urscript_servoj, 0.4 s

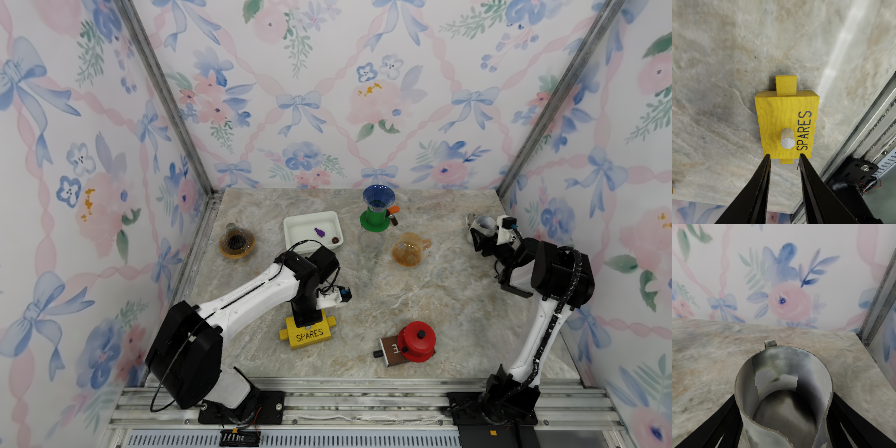R joints -25 135 61 66 -42 -3, 525 -426 52, 95 30 -12, 29 -95 -5, 73. L joints -38 84 61 -65 0 36, 196 153 95, 1 -1 -100, -96 -27 -1, 29. Camera -120 83 879, 63 0 -78, 0 -100 1
servoj([-0.4336, 2.3540, 1.0622, 1.1435, -0.7360, -0.0513]) # right
rq_move(54) # right
servoj([-0.6617, 1.4634, 1.0645, -1.1337, -0.0050, 0.6202]) # left
rq_move(175) # left

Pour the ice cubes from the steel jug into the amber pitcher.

servoj([-0.4398, 2.4168, 1.0841, 1.2883, -0.7526, -0.0290]) # right
rq_move(167) # right
rq_move(172) # left
